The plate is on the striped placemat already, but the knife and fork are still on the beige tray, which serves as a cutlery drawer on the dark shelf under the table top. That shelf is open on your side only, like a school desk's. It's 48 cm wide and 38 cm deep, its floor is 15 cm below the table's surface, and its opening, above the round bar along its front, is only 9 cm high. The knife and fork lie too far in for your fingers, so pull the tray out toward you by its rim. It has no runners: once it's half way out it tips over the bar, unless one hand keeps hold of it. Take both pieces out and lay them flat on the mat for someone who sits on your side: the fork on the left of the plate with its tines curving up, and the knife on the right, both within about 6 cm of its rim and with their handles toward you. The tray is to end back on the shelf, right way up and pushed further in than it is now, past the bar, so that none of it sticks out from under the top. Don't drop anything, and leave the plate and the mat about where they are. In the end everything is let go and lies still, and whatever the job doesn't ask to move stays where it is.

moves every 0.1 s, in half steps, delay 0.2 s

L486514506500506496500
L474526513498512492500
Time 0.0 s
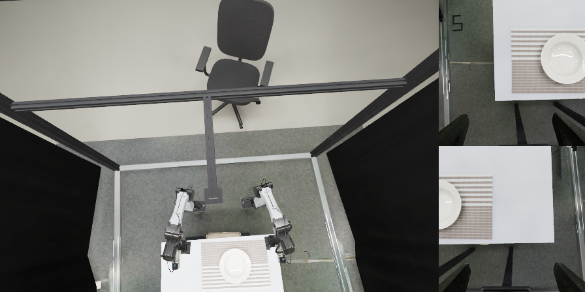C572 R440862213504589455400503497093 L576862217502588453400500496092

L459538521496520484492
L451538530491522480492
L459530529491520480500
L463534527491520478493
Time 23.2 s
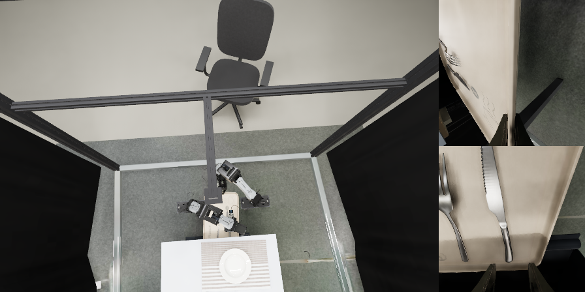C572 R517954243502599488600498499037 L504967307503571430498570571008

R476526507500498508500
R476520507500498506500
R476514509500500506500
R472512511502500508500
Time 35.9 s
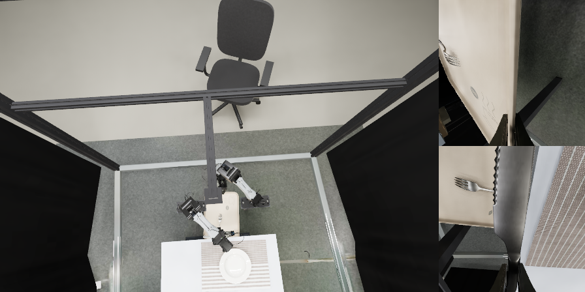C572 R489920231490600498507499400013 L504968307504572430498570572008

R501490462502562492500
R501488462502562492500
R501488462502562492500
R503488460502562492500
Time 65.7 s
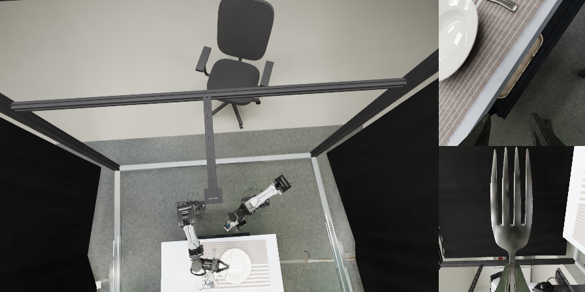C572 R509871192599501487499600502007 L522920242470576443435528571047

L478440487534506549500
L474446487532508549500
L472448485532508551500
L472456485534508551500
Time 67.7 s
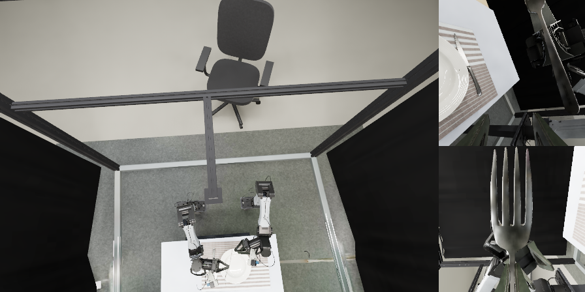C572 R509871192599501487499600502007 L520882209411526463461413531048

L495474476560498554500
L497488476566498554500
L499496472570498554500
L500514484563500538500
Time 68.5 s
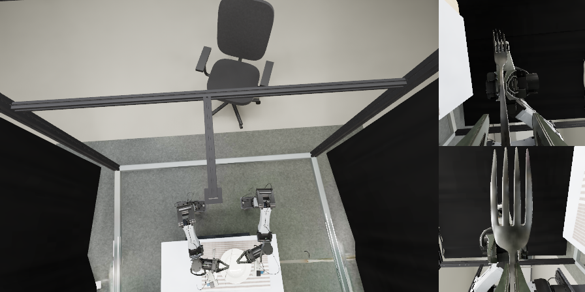C572 R509871192599501487499600503007 L520867198408498460500400505048

L500528502514502502500
L500528502512502500500
L498528504510504500500
L498528504510504500500
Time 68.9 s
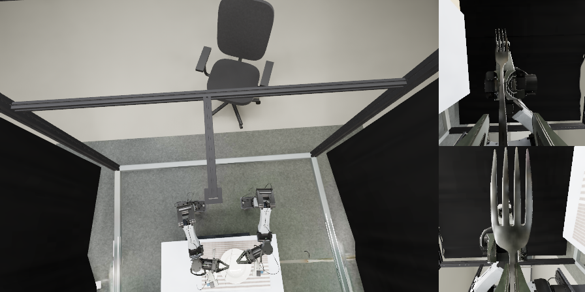C572 R509871192599501487499600503007 L520867198408498460501400502048

L498526504508504500500
L500526504508504500500
L500526504508504500500
L498526502508502500500
L500526502508502500500
L500526502508502500500
L498526504508504500500
L498526504508504500500
L498526504508504500500
L498526504508504500500
L498526504508504500500
L500524504508502500500
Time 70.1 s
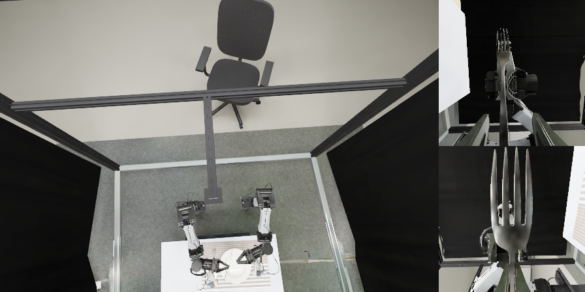C572 R509871192599501487499600503007 L520868198408499460501400501048

L500514504
L500508502
L500506502
L500506502
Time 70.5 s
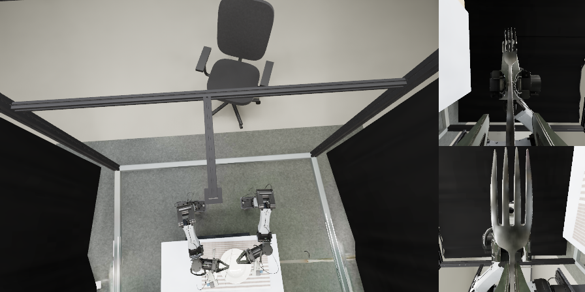C572 R509871192599501487499600503007 L520870198408500461501400498048

L484506504
L470508507
L476508507
L474506507
L476502503
L474500505
L480498503
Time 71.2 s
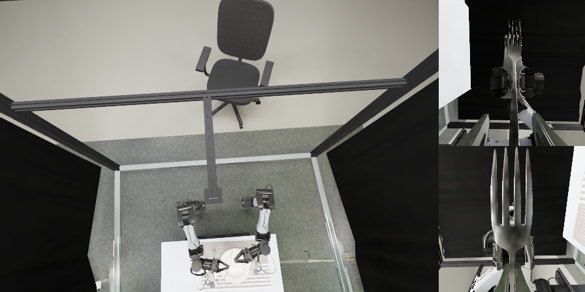C572 R509871192599501487499600503007 L516872200407501463501400496048

L482496503
L482494503
L482492505
L482492507
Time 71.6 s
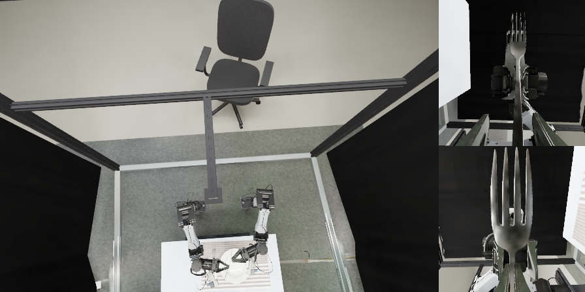C572 R509871192599501487499600503007 L513872200407501463501400496048

L486490504
L492490504
L496488504
L498488504
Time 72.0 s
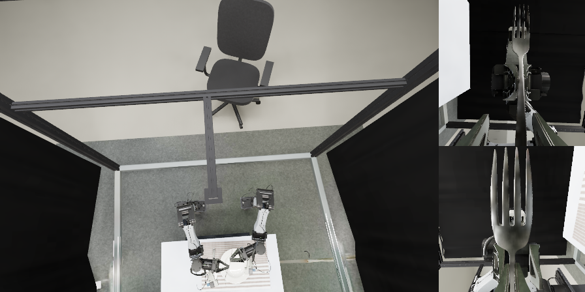C572 R509871192599501487499600503007 L510873201407501462500400495048

L496488504
L496488504
L496488506
L496488506
L496488506
L496486506
L496486506
L498488504
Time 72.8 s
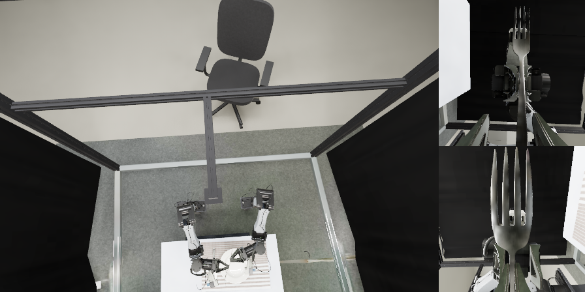C572 R509871192599501487499600503007 L510873201408501462500400495048

L498490502
L498492502
L498492504
L498492504
L498492504
L498490504
L498490504
L500492502
L500494502
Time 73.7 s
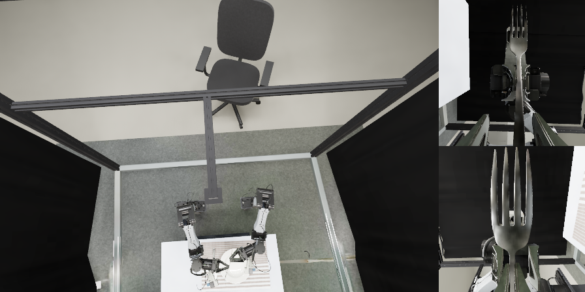C572 R509871192599501487499600503007 L510872201408501461501400496048

L500496502
L500496502
L500496502
L500494502
L500494502
L500496500498500500495
L500496500498500500495
L500498500498500500490
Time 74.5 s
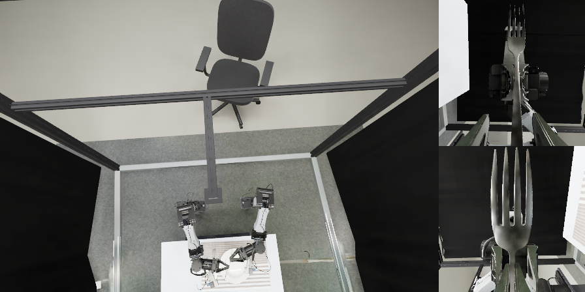C572 R509871192599501487499600503007 L510872201408501461501400497046

L500498500498500500490
L500498500498500500490
L500498500500500500490
L498498500500500500490
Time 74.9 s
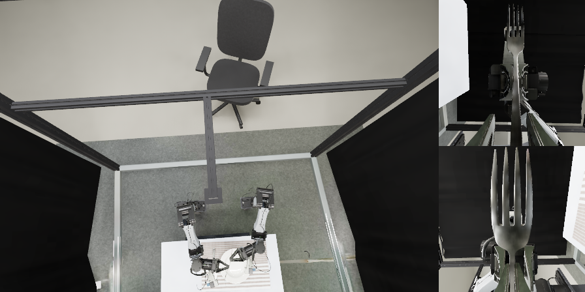C572 R509871192599501487499600503007 L510871201408500461501400497032

L500498500500500500490
L500498500500500500490
L500498500500500500490
L498500500500500500492
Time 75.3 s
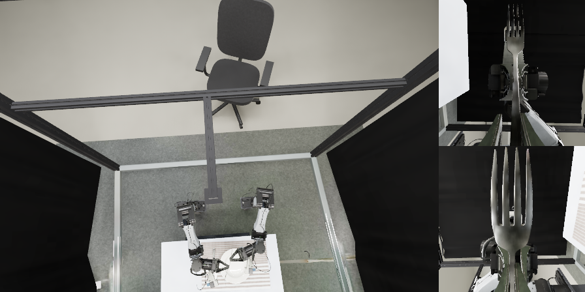C572 R509871193599501487499600503007 L510871201408500461501400497019

L498502500500500500494
L498502498502500500495
L498504498502500500495
L498502500500500500495
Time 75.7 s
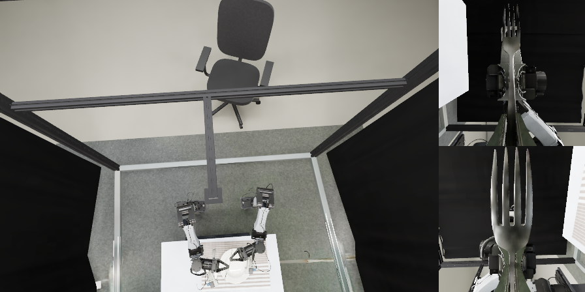C572 R509872193599501487499600503007 L510871201408500461501400498011

L498502498502500500505
L500504498
L500504498
L498502498
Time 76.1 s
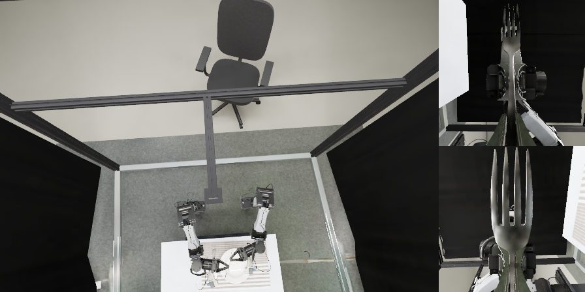C572 R509872193599501487499600503007 L510871201408500461501400498011

L498504498
L498502498
L500504500
L500502498
L498502498
L498502498
L500502498
L498502500
L498502500
L498504500
L500502498
L498502498
L498502498
L500502498
L498502498
L500502498
L500502498
L498502498
L498502498
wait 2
R500498498498500500524
R500498498498500500524
R500502500500500500513
R498512504
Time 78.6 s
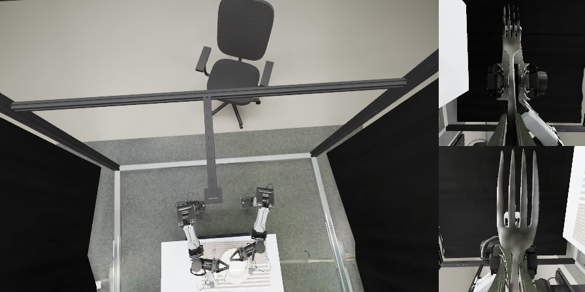C572 R509870192599501487500600501029 L510871201408500461501400497011

R498512504
R498514504
R484514508 L520502493498500498500
R470514513 L540504487498498496500
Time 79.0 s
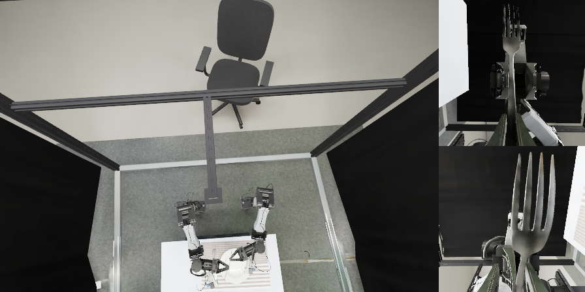C572 R509870192599500487500600500029 L510871201408500461501400497011

R442514510506504500500 L552518486494496484500
R422518508506508500500 L558528488489496472500
R434530510512508502500 L542508495477500473500
R436536502516510502500 L534484497461502469500
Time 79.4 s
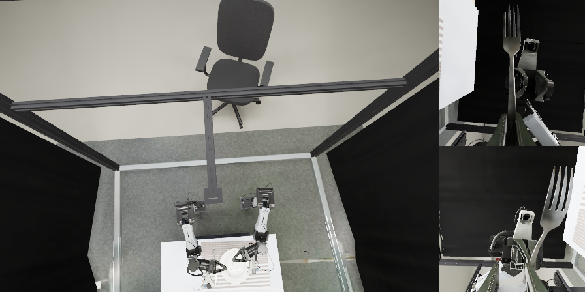C572 R501867191599499483500600496029 L517880199410511458495401485011

R434536494514514502500 L530480499459502465500
R430536488514518502500 L530482497459500467500
R428538486514520500500 L534484489457498463500
R425538484512520500500 L536490487461496461500
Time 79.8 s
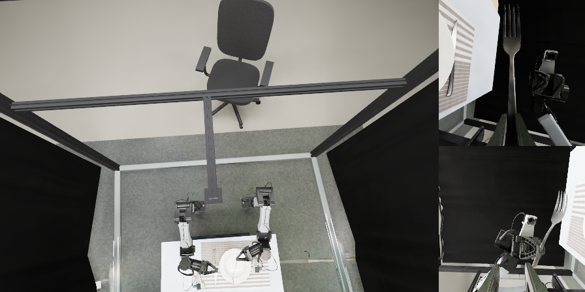C572 R490866188596499474500600497029 L521884200413523457480403489011

R430538486512518500500 L536490485463494463500
R429536484512520500500 L537490483463494463500
R427536482512520498500 L539492483465494461500
R431536482512520498500 L537492481467494463500
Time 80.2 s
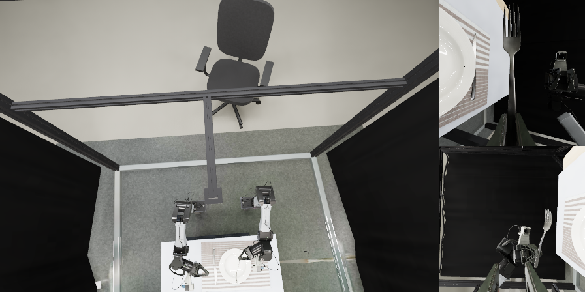C572 R477866183592499462500600497029 L525889200419535453463407495011

R458536489512512498500 L541496481467492459500
R482538497514504498500 L547500481469492453500
R496538500514500498500 L551506480468490449500
R496538500514500498500 L555510478468490445500
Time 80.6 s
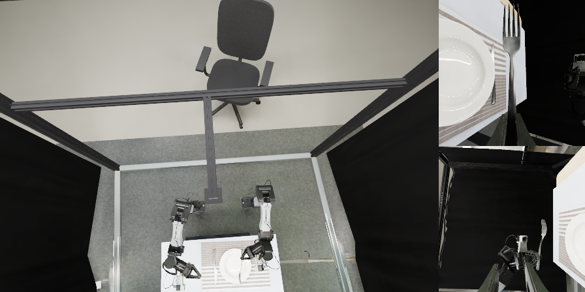C572 R469866181589499454499600496029 L530894200428546448446416499011

R496538498514500498500 L555512480468488445500
R496538498512500498500 L556522484472488445500
R496536500512500498500 L556532490476488445500
R498536500512500498500 L556538492480488445500
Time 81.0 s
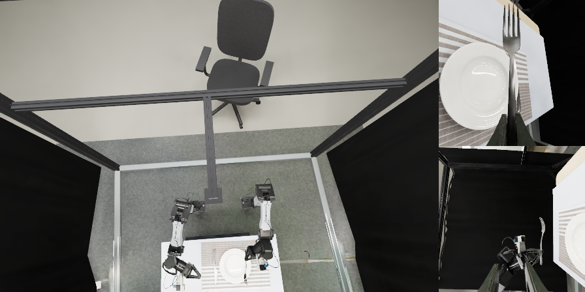C572 R469866181589499454499600497029 L536898197442555440429430504011

R496536500512500498500 L552538494480488445500
R496536500512500498500 L554536492480488443500
R496536498512500498500 L556538494482486443500
R496536500512500498500 L558538494482486443500
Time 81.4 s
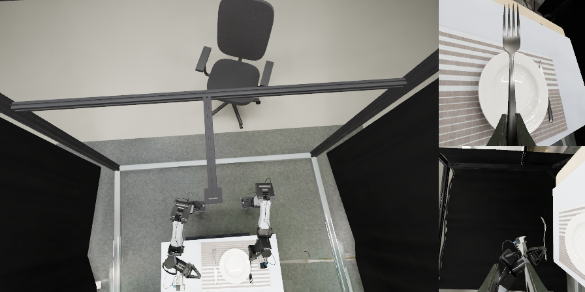C572 R469866181589499454499600497029 L544905196461562432413451504011

R496536500512500498500 L560546496486486444500
R496536498512500498500 L562556496490486444500
R496536498512500498500 L554576500503488452500
R496536500512500498500 L542588505513492462500
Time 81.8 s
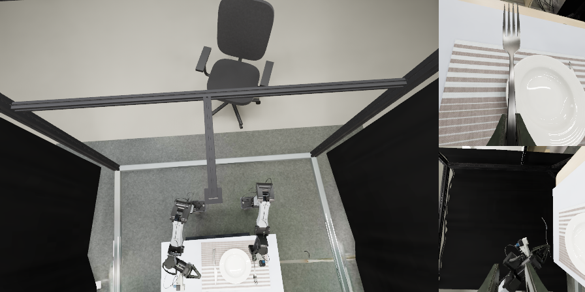C572 R469866181589499454499600497029 L552912194485562423402479501011

R498536500512500498500 L532580505515494470500
R496536500512500498500 L522564503513498480500
R496536498512500498500 L514554506514500488500
R496536498512500498500 L510546506514500492500
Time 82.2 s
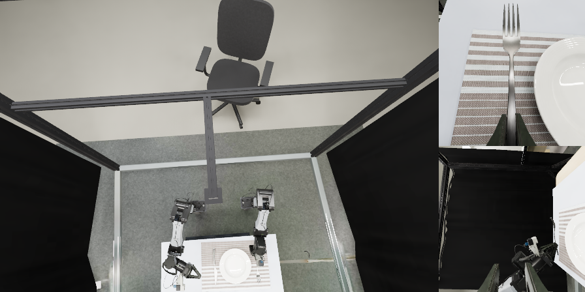C572 R469866181589499454499600497029 L556925194499569428400494497011

R496536498512500498500 L506536502510500494500
R496536500512500498500 L506526498506500496500
R496536500512500498500 L504514494
R498534500512500498500 L504508494502502498500
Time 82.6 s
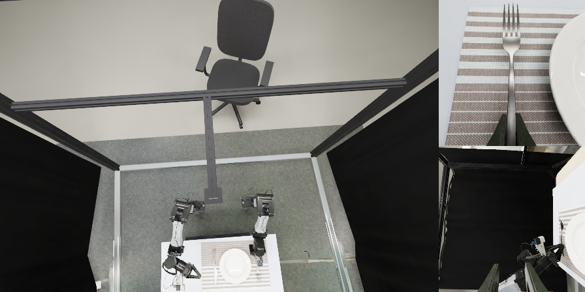C572 R469867181589499454499600497029 L557932196501575434400497496011

R498534500512500498500 L502508496
R498534500512500498500 L502510496502502498500
R498534500512500498500 L502514498504502498500
R498534500512500498500 L502512496
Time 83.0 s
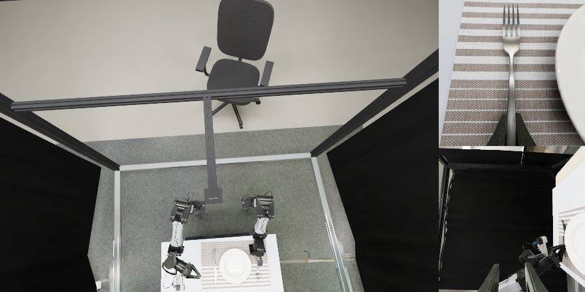C572 R469867181589499454499600497029 L557935196501576436400498496011

R500532502510500498500 L502506494
R500524504508500498500 L502502494
R500514502 L502502494
R500506502 L502502494
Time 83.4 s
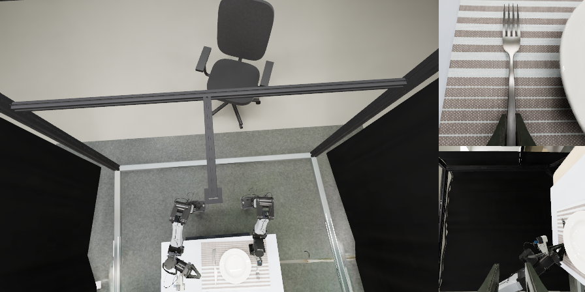C572 R469870181589500454500600501029 L557936197501577436400498496011

R500506502 L502502494
R500506502 L502502494
R500506502 L502502494
R500506502 L502502496
R500506502
R500506502
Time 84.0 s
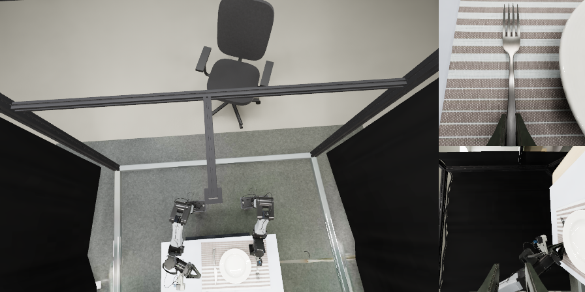C572 R469870181589500454500600502029 L557936196501577436400499497011

hold
hold
hold
hold
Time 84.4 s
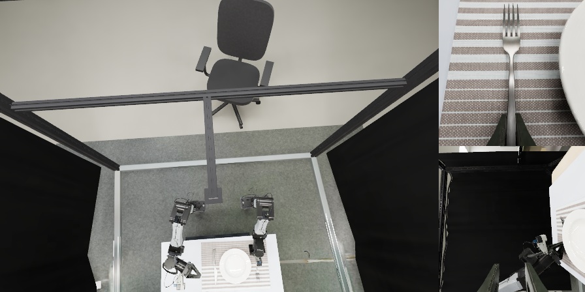C572 R469871181589501454501600503029 L557936196501577436400499497011

L500502500502500500518
L500502500502500500518
L500502502502500500510
L500502504
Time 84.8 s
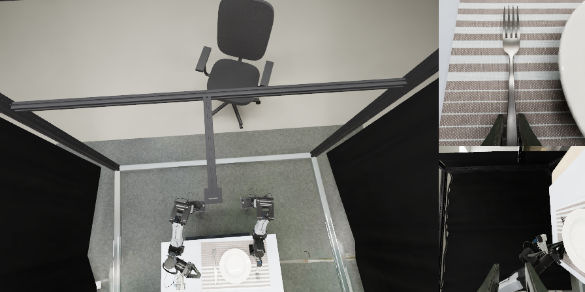C572 R469871181589501454501600503029 L557936195501577436400499497028

L500502504
hold
L500482500496500500500
L500464494490500500500
L504424488478500503500
L505386482468500503500
L520362497468500503507
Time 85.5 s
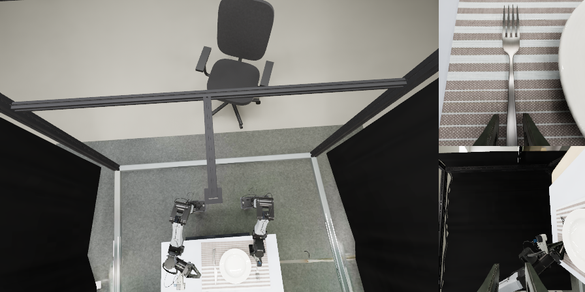C572 R469871181589501454501600503029 L557934196501576435400499497028

L539364517478500503507
L549364526482500503509
L547358525482504503506
L526392509482506501500
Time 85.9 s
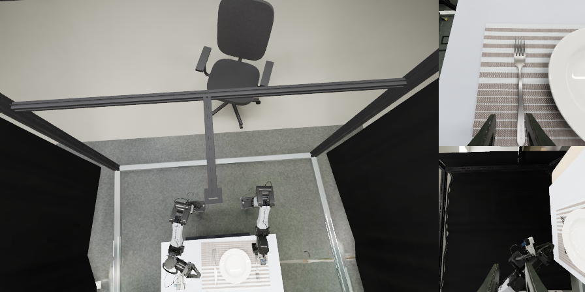C572 R469871181589501454501600503029 L564917200503572431400498494037

L506428494482508501500
L494464492488508500500
L496474496492506502500
L498474496490504502500
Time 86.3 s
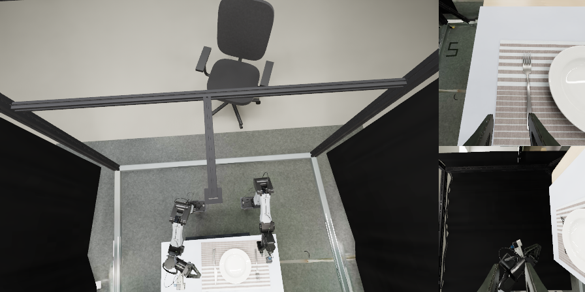C572 R469871181589501454501600503029 L567906201502569428400498495039

L498474496490502502500
L498474496490502502500
L498474496490502502500
L498474496490502502500
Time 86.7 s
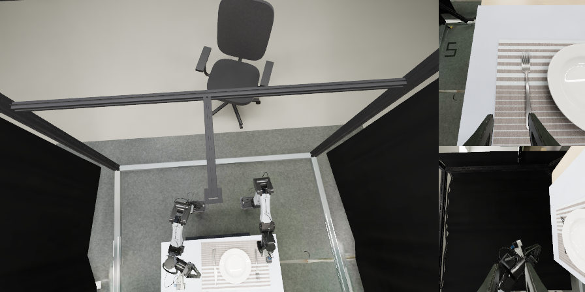C572 R469871181589501454501600503029 L567907201501569428400498497039

L498474496490502500500
L500474496490502500500
L500474496490502500500
L500474496490502500500
L500474496490502502500
L500474496490502502500
L498474496490502502500
L498474496490502500500
L498474496490500500500
L498474496490500500500
L498474496490500500500
L500474496490500500500
L500474496490502502500
L498476496492502502500
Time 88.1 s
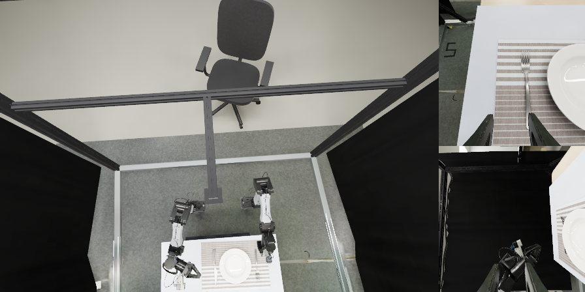C572 R469871181589501454501600503029 L567906201501569428400498497039

L498480496492502502500
L498480496492500500500
L498480496492500500500
L500480496492500500500
L500480496492500500500
L500480496492500500500
L500480496492500500500
L500480496492500500500
L498480496492502500500
L498484496
